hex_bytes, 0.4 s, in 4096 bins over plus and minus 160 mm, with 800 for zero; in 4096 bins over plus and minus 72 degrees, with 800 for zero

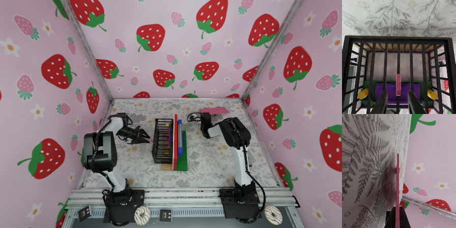R 277 838 669, 26 32 91, -4 -94 34, 3. L -137 751 402, 79 62 -3, 4 0 100, 26. Camera 878, 0 78 62, 100 0 0

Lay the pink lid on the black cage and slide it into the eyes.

7D691A79F7FF7FF801FFF800800800800800800B69
